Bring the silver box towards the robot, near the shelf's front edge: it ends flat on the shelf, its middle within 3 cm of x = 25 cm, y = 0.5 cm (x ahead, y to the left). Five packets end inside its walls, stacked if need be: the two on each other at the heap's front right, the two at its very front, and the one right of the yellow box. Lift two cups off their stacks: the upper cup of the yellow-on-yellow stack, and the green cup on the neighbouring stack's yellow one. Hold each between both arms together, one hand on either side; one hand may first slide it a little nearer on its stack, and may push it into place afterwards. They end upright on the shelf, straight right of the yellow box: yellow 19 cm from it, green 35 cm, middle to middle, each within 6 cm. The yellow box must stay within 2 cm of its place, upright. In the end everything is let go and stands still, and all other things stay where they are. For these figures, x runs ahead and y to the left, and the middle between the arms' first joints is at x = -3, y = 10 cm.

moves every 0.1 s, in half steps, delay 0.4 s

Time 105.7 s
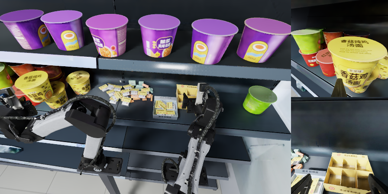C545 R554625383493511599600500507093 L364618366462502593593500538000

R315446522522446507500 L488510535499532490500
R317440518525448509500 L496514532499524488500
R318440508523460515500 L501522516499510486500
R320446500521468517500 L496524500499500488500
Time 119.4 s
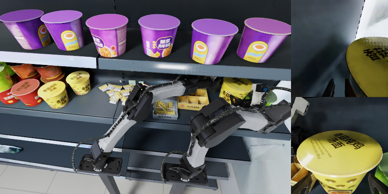C545 R614628382489514598599503511093 L602628409589523540542498409019

R492506494 L529526476502510502500
R490500495 L529520478504510500500
R490498495 L529520476504510500500
R490498495 L527520479504510500500
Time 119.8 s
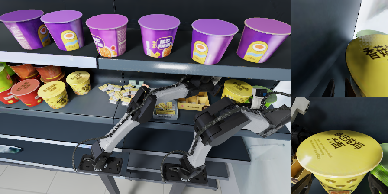C545 R617634381492517598600503508093 L605635409589527538540498408019

R490498495 L527520477504510500500
R490500495 L527522479504510500500
R490498495 L527522477504510500500
R490498495 L527522479504510500500
R490496495 L527520479504510500500
R490498495 L527522479504510500500
R490498495 L527522479504510500500
R490496495 L527520479504510500500
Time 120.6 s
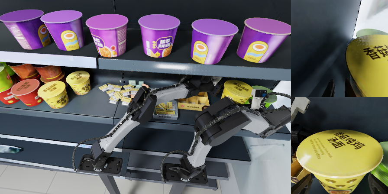C545 R617635381492517598600503508093 L605635409589528537539498408019

R490496497 L527520479502510500500
R490496497 L527520479502510500500
R490496497 L527520479502510500500
R492496496 L527520479504510500500
R490496497 L527522479504510500500
R490496497 L525522479502508500500
R490494497 L523518479502508500500
R490494497 L523516479502508500500
R490494499 L523516479502508500500
R490494499 L523516479502508500500
R488494499 L523516479502508500500
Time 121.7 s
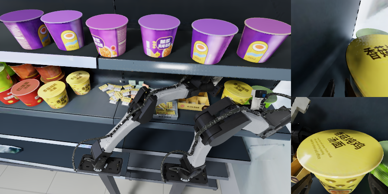C545 R617635381493518598600503507093 L606636409589528537539498408019

R488494499 L521516479502508500500
R488492499504494500500 L519516479502508500500
R486492499504494500500 L517514479502508500500
R486490499504494500500 L517514479502508500500
R488520501504494494500 L515546479497508512500
R488548501505494488500 L513578479491506523500
R488560501503494490500 L513588479491506525500
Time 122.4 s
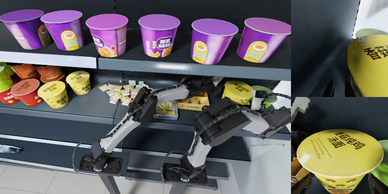C545 R618636381493518598600503506093 L606636409589527537539498408019

R488554501504492494500 L511590479491506525500
R490530503506492492500 L509574479493506520500
R490518503506492492500 L509558479495506516500
R488512503506494496500 L511544481497504512500
R486512503504494502500 L511542481497504510500
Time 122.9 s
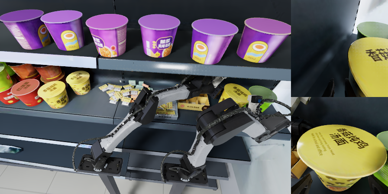C545 R617644380494519598600503506093 L607642409587534535538498408019

R490512499500496504500 L504544496499500512500
R496514496498500508500 L494548508499496512500
R498516494496502508500 L489552517499494514500
R502518494495504510500 L483556527499492514500
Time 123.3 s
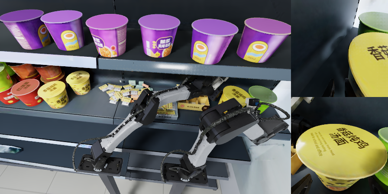C545 R618648380494518598600497506093 L607645408586538534538498408019

R500508502497502510500 L475496547506490492481
R499498510497500510500 L466436570514488469481
R507496520497502510500 L460406570520486455495
R517496525498506508500 L455362565525484443500
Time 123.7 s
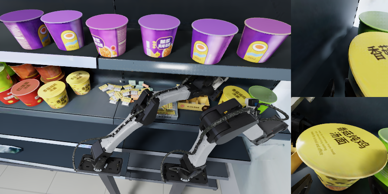C545 R618648380494518598600496507093 L607646408585539534538498407019

R526494531498508506500 L453350557527482440500
R532490532498510502500 L455342549529484438500
R527496521496508504500 L442350535527480444500
R519502509494506506500 L429364526523476451500
